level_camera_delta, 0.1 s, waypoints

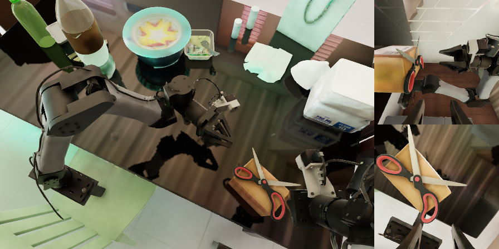R 256 533 41, -3 97 25, 100 2 5, 40. L 112 552 196, 74 1 -67, 2 -100 0, 34. Camera 712, 0 92 40, 100 0 0

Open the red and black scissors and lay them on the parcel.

done
